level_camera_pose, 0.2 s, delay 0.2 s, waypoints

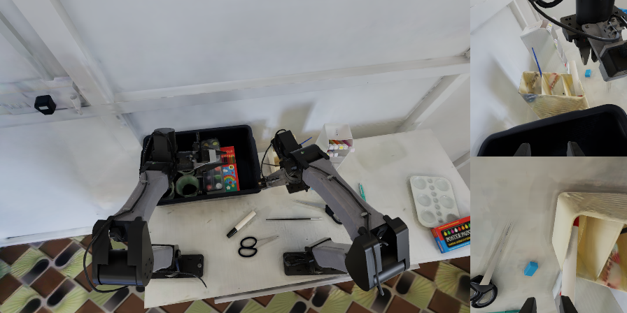R 179 766 339, 16 95 25, -25 -20 95, 20. L -49 686 375, 96 21 19, 10 39 -92, 29. Camera 900, -1 87 49, 100 2 0
R545691335516595525475480595020 L488671344596521519510539408029

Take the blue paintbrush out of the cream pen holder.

R549684349522591535467473590034 L488672344596521519509539408029
